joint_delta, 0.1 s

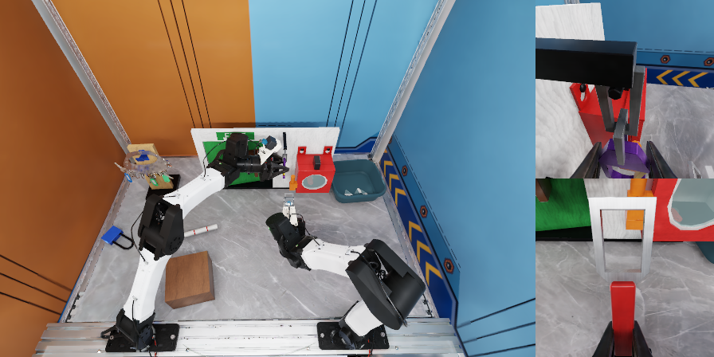R joints 41 88 39 8 38 26, 347 -138 100, 85 -8 -52, -6 -100 6, 15. L joints -31 134 117 -3 48 16, 481 -123 232, 16 -96 -24, -99 -16 -1, 41. Camera -123 -69 888, 64 0 -77, -1 -100 -1

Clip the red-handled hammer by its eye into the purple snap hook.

R488513533558468464485 L500500500500500500489
